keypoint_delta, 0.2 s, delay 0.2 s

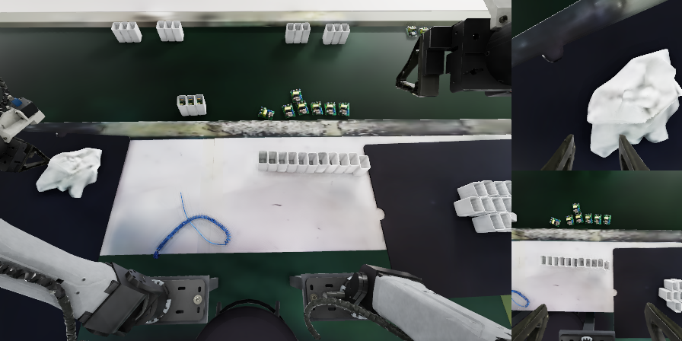R 237 248 225, -4 89 46, 100 2 4, 93. L -510 531 247, 9 97 23, 92 1 -40, 43. Camera 602, 1 93 38, 100 -1 0

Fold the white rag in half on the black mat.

L494511501503499498512502496
